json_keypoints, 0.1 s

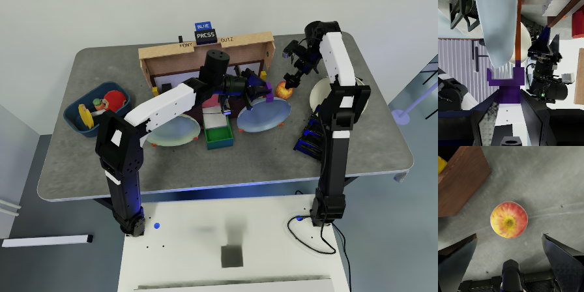R 503 -283 111, 17 19 -97, 74 -67 0, 84. L 348 -132 249, 13 -94 -31, 99 14 0, 28. Camera -150 31 819, 47 -1 -88, -5 -100 -1
{"right": {"points": [482.0, -305.8, 226.7, 464.0, -248.1, 110.7, 541.5, -318.2, 110.8]}, "left": {"points": [332.2, -19.3, 286.8, 371.7, -128.9, 249.4, 324.6, -135.6, 249.3]}}

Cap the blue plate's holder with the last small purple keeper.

{"right": {"points": [482.0, -305.8, 226.8, 463.5, -247.6, 110.8, 542.1, -318.7, 111.0]}, "left": {"points": [333.0, -20.2, 279.4, 358.7, -131.7, 241.8, 338.9, -134.5, 241.8]}}
